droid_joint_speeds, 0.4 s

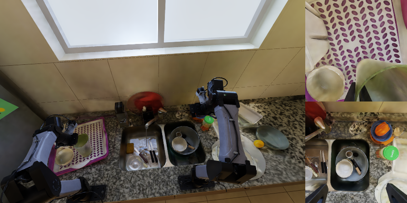R joints -12 77 99 -84 -5 -12, 278 -353 305, 46 1 -89, 2 -100 0, 92. L joints 23 76 60 -57 6 23, 261 408 130, 29 3 -96, -1 -100 -3, 7. Camera -122 -64 839, 69 -5 -72, -9 -100 -2

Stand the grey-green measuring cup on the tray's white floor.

[0.00, 0.00, 0.00, 0.00, 0.00, 0.00, 0.00, -0.01, 0.01, 0.00, 0.00, -0.01, -0.02, 0.63]
